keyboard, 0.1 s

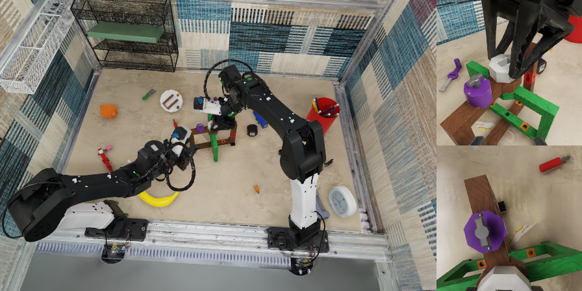R -1 790 536, -49 87 3, 6 -1 100, 36. L -70 790 455, 66 28 69, 72 -1 -69, 34. Camera 946, 2 87 49, 100 -2 0

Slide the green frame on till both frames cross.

R> e3 x36
